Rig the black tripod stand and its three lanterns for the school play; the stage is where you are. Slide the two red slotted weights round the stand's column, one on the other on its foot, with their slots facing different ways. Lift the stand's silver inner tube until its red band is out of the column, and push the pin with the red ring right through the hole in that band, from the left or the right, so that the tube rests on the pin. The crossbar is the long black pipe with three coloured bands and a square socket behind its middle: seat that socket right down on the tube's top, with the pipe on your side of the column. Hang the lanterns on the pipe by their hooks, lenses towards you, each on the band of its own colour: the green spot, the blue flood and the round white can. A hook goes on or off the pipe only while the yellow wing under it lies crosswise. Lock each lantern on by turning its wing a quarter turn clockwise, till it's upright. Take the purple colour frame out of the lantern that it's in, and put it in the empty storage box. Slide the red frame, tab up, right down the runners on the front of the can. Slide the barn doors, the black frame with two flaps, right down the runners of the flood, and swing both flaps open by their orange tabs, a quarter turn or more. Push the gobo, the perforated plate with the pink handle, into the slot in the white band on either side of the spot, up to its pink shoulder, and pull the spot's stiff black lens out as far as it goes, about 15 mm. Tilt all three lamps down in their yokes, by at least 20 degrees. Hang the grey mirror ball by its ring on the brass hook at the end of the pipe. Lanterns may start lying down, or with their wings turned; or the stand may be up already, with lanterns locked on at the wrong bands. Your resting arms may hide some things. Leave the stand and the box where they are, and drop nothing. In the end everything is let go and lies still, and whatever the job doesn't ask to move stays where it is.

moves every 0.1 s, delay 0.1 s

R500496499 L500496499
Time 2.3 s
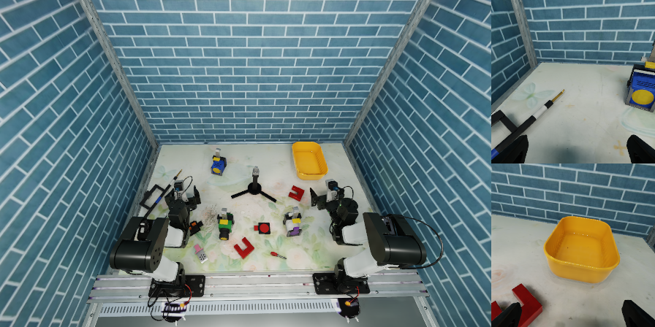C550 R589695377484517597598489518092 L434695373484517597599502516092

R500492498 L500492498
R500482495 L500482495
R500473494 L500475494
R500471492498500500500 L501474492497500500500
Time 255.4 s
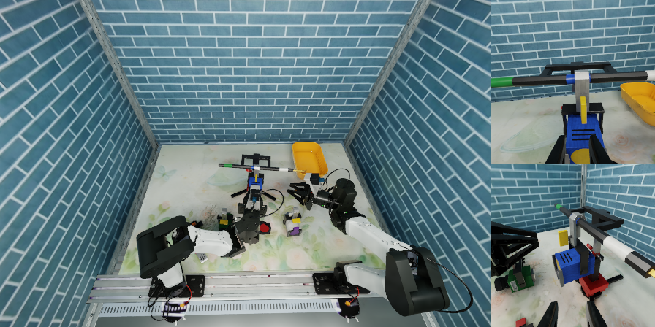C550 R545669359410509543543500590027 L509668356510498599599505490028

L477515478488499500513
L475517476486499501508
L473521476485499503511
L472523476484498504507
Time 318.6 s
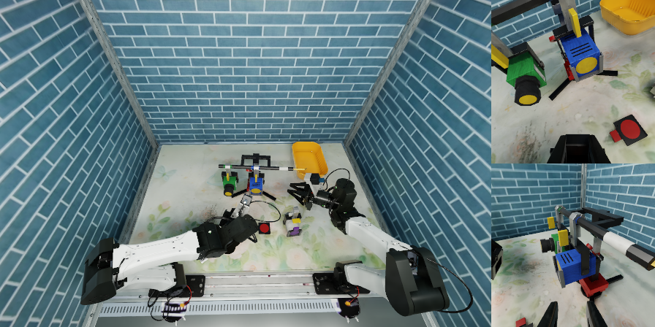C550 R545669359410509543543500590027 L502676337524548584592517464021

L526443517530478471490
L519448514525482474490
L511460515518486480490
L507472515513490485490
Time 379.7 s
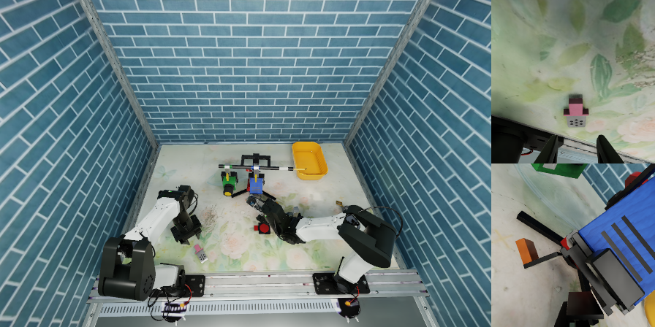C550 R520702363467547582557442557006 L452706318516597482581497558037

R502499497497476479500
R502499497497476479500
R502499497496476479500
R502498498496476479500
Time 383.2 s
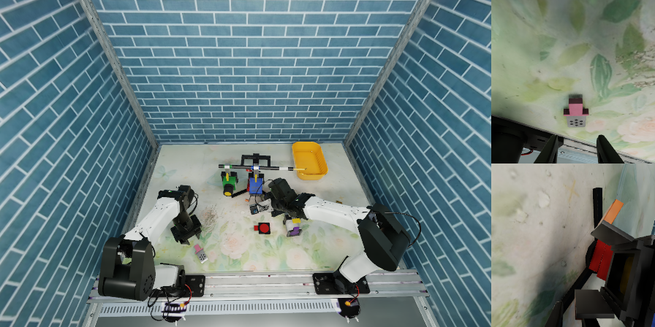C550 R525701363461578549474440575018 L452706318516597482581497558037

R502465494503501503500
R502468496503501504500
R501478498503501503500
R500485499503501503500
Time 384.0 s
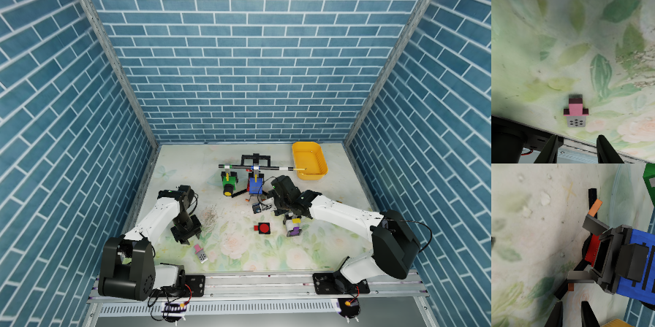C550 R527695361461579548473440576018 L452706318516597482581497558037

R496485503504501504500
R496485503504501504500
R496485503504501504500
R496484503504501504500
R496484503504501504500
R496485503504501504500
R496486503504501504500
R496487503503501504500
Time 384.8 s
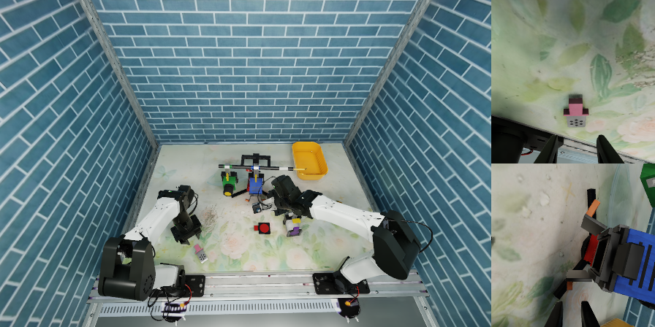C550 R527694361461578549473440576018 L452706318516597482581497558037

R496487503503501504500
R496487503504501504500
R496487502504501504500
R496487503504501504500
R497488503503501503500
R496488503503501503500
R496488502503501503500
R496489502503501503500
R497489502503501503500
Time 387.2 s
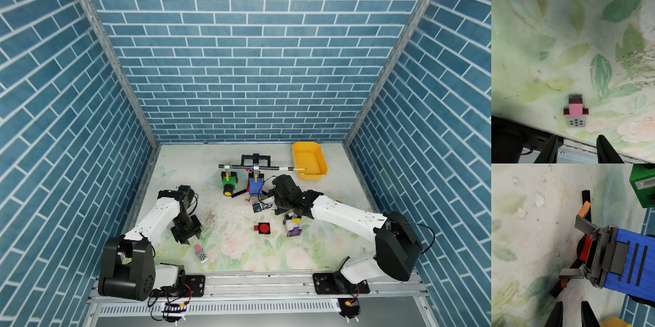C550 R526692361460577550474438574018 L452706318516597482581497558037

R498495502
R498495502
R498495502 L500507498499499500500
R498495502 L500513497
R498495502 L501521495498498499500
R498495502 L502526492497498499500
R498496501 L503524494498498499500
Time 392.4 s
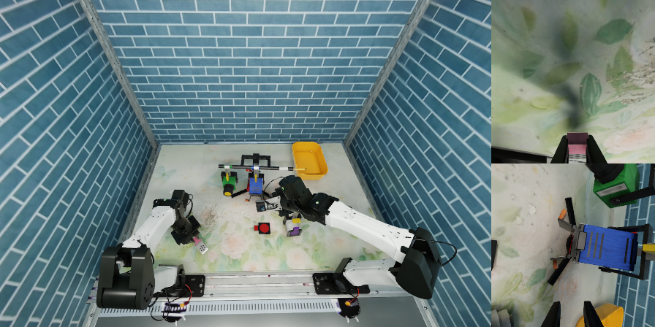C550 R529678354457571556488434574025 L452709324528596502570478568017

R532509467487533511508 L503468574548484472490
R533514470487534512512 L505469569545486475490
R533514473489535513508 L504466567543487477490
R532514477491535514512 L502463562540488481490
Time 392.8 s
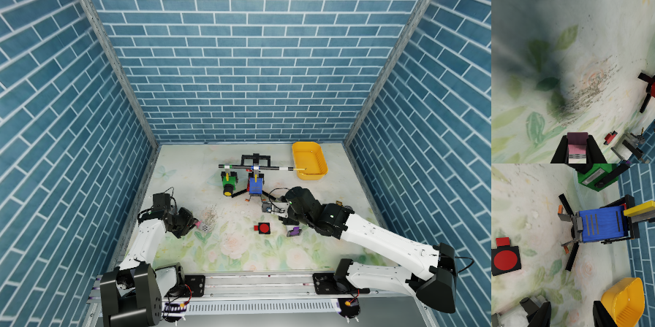C550 R535675344462569561518441578041 L452705340545578543545438565017

R530514481492535515508 L499461559537489483490
R529517485493535516512 L497460554535490485490
R529517487495535516508 L496460550533490487490
R528518490496535518512 L495462545531491488490
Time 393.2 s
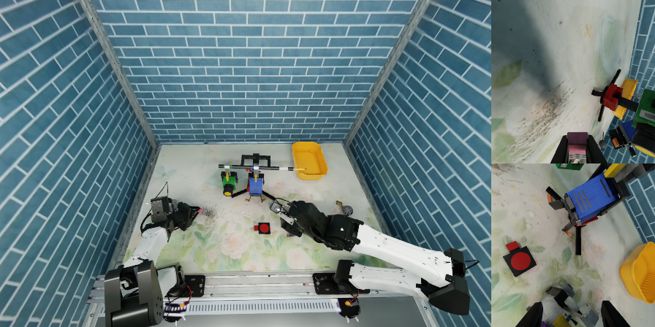C550 R541676336468567567550452572056 L452702352550556566525417551017

R528518493498535519508 L495461542530491490490
R528520498499536522513 L496459540531492491490
R528520501500536524509 L497457539531492491490
R528521506502536527514 L496456537531491492490
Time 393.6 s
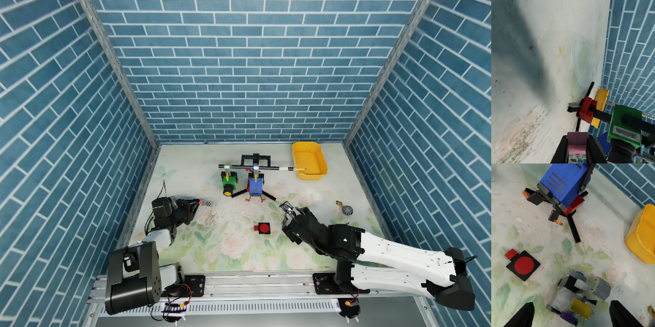C550 R546680332475563574578468554072 L451700361548538579509408539017

R525519510504535529510 L495455535531491493490
R521524512505530527510 L494453531530491494490
R517529513506525524505 L493453528529491495490
R512533510505517516500 L499455522526492497490
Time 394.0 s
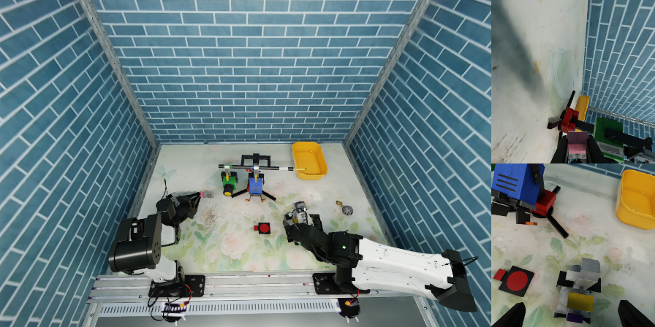C550 R552687333482557580596491527086 L451698369544522587498403526018

R508534508504512510500 L505458517523493498490
R505525506504508505500 L509462511520495499490
R504519506503506503500 L508468508516496500490
R505512505503504501500 L503474505513496500490
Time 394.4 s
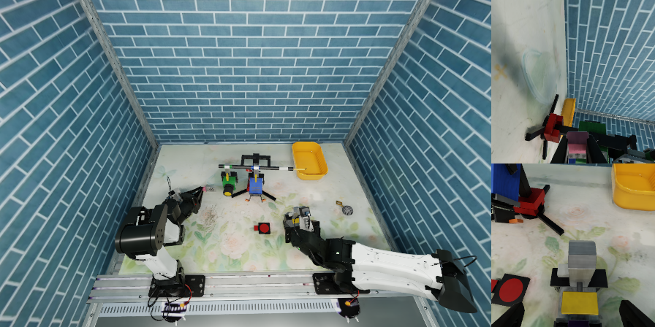C550 R553696334484553583598502518087 L455693373542510590495401514018

R506508504502504499500 L499478504511496501490
R508507503502504498500 L496481504509496501490
R509507502501503497500 L496483503509497501490
R510507502501503496500 L497483503508498501490
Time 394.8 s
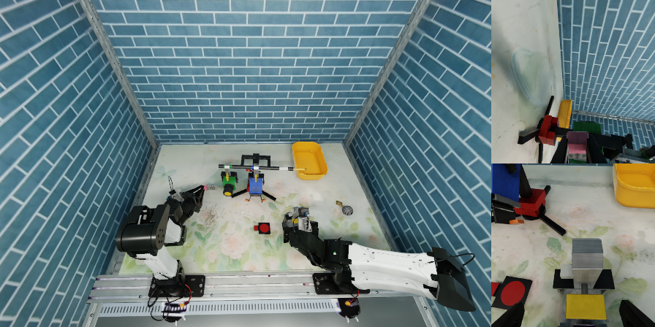C550 R552697335483552584598504517087 L456692373540507591494401511018

R510508502501503496500 L498483503508498501490
R510508502501503496500 L498483503508498501490
R511508502501503495500 L498483503508499501490
R511509501501503495500 L498483503508499501490
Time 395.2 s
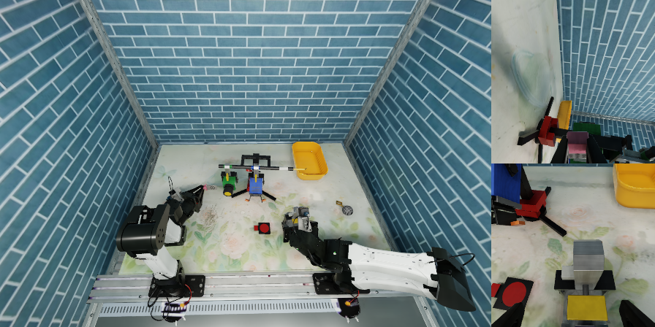C550 R552697335483552584598505517087 L455691373540507591494401510018

R511509501501503495500 L499483502508499501490
R511509501501503495500 L498483503508499501490
R511509501501503495500 L498483503508499501490
R511509501501503495500 L498483503508499501490
R510508501500503496500 L498483503508498501490
R506505501500502497500 L498483503508498501490
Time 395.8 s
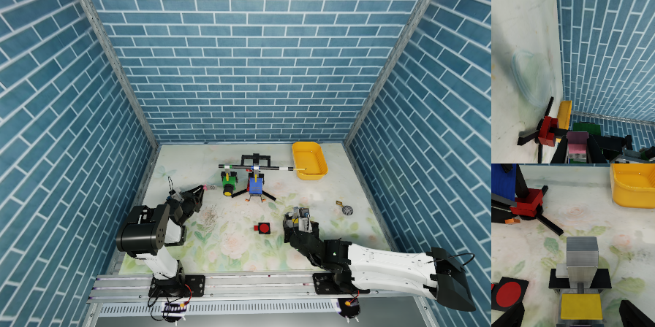C550 R553698335485551584599503516087 L455691373540507591494401511018

R504502501 L498483503508498501490
R503502501 L499483502508499501490
R503502501 L499483502508499501490
R503502501 L499483502508499501490
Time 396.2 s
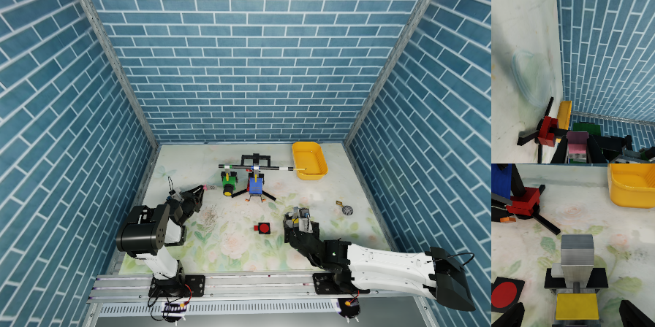C550 R554699335486551585599502515087 L455691373540507592494401511018

R502502500 L499483502508499501490
R502502500 L499483502508499501490
R502502500 L499484502508499501490
R502502500 L499486502507499501490
R502502500 L499490501505500501490
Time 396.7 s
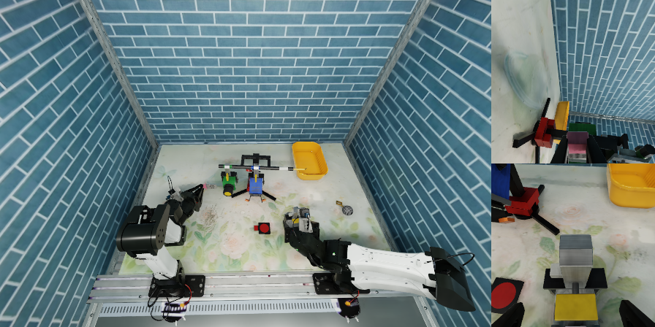C550 R554699335486551585599502515087 L455689374539504592494400507018

R502502500 L499494501503500501490
R502502500 L499495501
R502502500 L499496501
R502502500 L499496501
R502501500 L499496501
L499496501
L499496501
L500496501
L500496501
L500496501
L499496501
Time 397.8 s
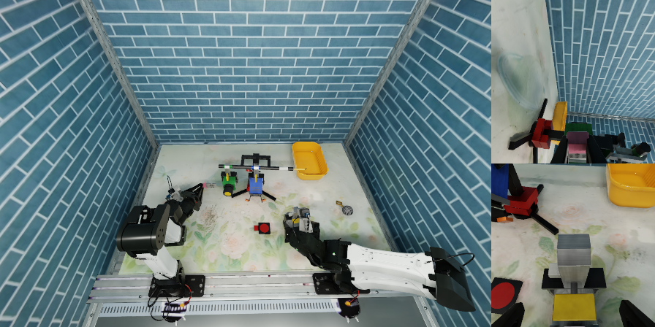C550 R554699335487552585599501515087 L455688374539502592494400505018

L499496501
L500496501
L500496501
L503496502
L506495503500501502490
L509494504
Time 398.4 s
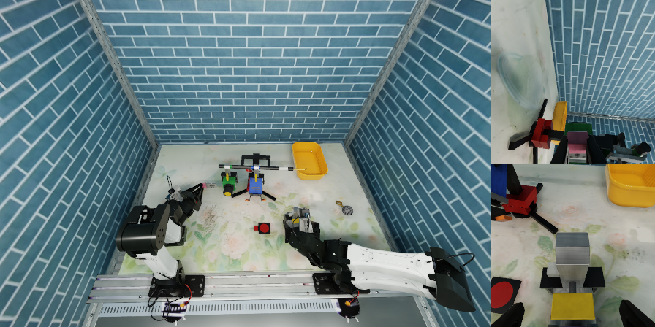C550 R555699335487552584599501515087 L455688374539502592494400505018

L509494505499501503490
L506498506499500503490
L505502505498500502490
L506503504
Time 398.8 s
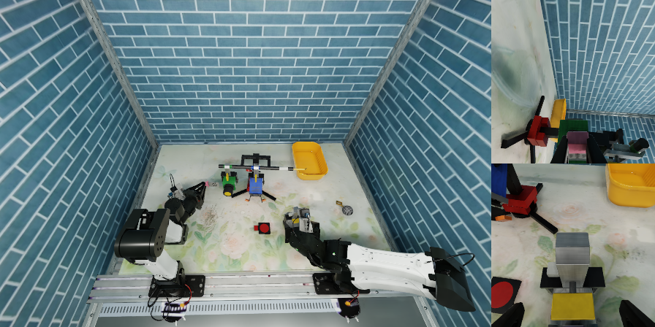C550 R555699335487552584599501515087 L458686374541502591496400504017

L505502504
L506500504
L506500504
L505499504
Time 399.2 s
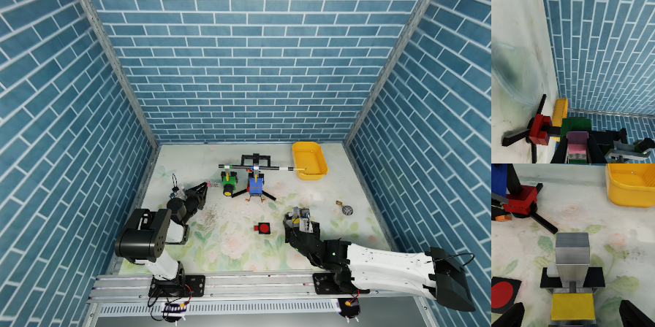C550 R555699335487552584599501515087 L460687374541503591496400505018

L503499504
L500499504
L500498504
L500498504
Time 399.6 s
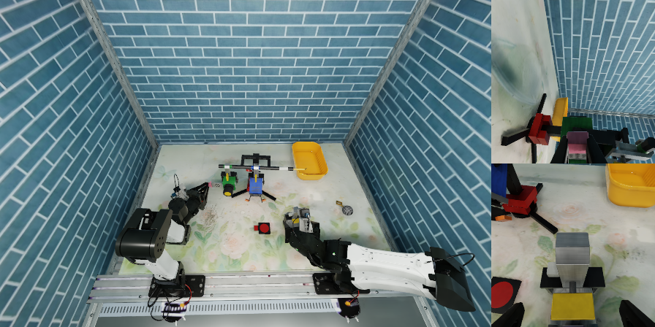C550 R555699335487552584599501515087 L461687374541503591496400505018

L500498504
L500498503
L501498503
L500498503
L500498503
L500498503
L501498503
L501498503
L501498503
L500498503
L500497503
L500498503
L500498503
L501498503
L500498503
L500498503
L500498502
L500498502
L500498502
L500499502
L500499502
L500499502
L500499502
L501499502
L500499502
L500499502
L502499503
L503499504
L502499504
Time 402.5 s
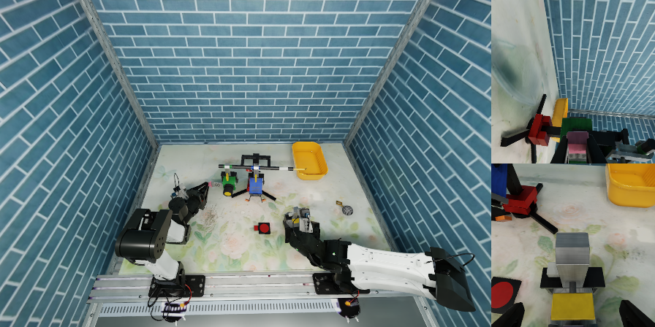C550 R555699335487552585599501515087 L461687374541503591496400506018

L501500503
L500501503
L500501503
L500501503
L500501503
L501501502
L500501503
L500501502
L501502502
L501502502
L500502502
L501502502
L503502501
L505502501
L507502501
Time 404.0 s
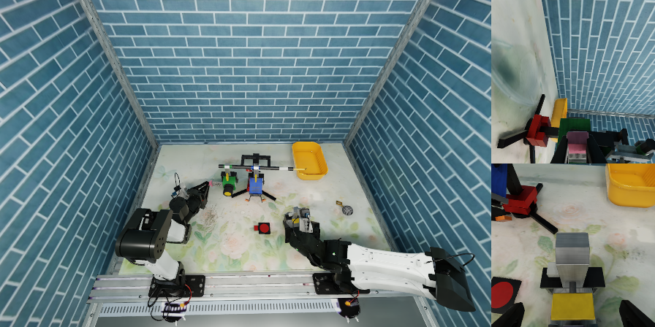C550 R555699335487552585599501515088 L462686375541503591496400505018

L507502501
L507501500
L508501500
L505501501
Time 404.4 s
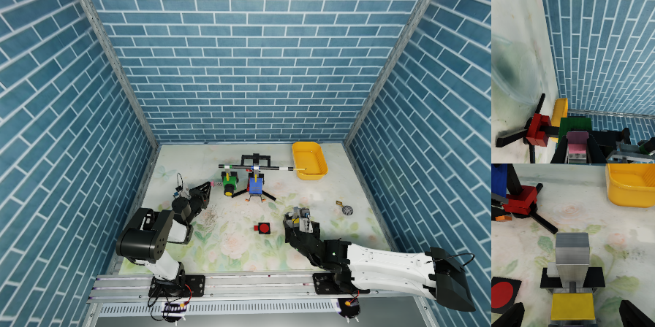C550 R555699335487552585599501515088 L464686375540503591497400505018

L503500501
hold
hold
hold
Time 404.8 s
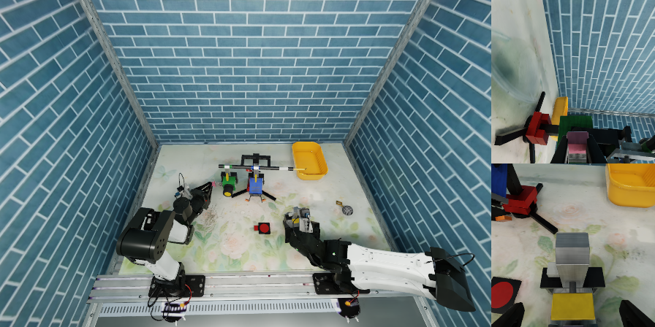C550 R555699335487552585599501515088 L465686374541503591497400505018

hold
L504500501
L508500500
L511499500
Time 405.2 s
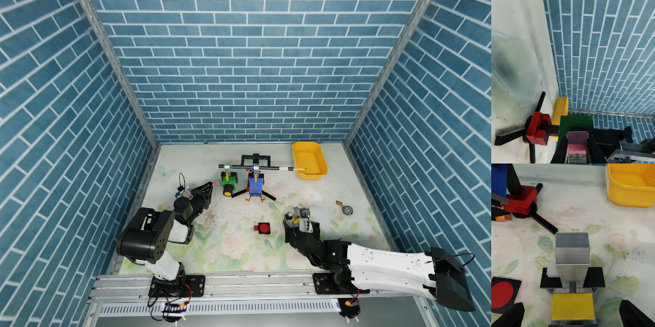C550 R555699335487552585599501515088 L466686375541504591497400505018

L511499500
L510500500
L510500500500499499490
L506500500
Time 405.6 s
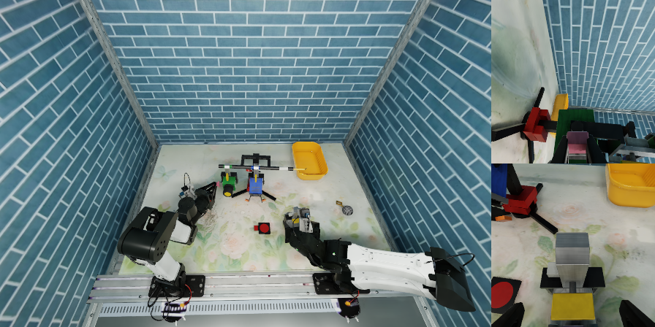C550 R555699335487552585599501515088 L471686374542504591497400505018

L505500501
L504500501
L506500501
L507501501
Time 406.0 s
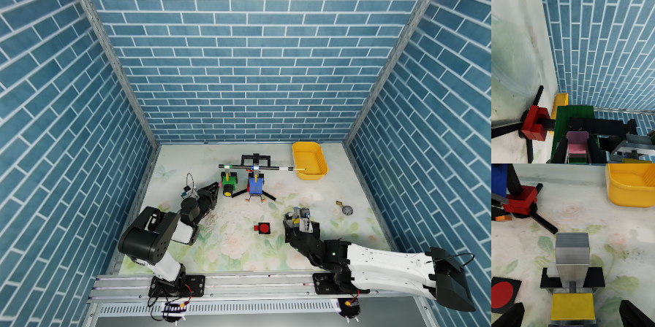C550 R555699335487552585599501515088 L473686374542503591497400505018

L508501501
L506501501
L503501501
L502501501
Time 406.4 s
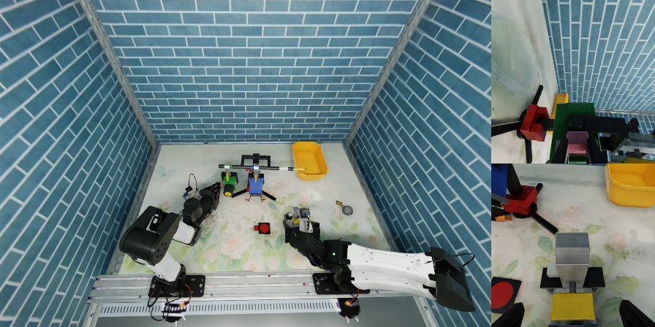C550 R555699335487552585599501515088 L475686374540503591498400505018

L502501501
L502501501
L502501501
L502500501
L502500500
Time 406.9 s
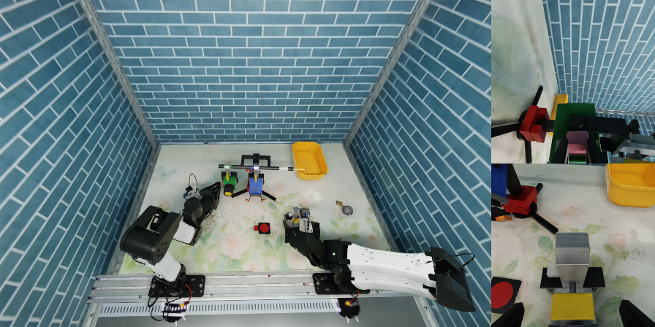C550 R555699335487552585599501515088 L475686374540504592497400505018

hold
hold
L501500500500501500514
L500500500500500500514
L500500500500500500512
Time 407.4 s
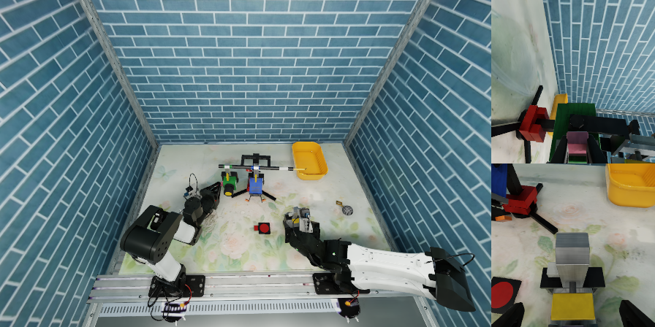C550 R555699335487552585599501515088 L475686374540503592497400505024

hold
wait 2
L496499492
L492498484
L488498473
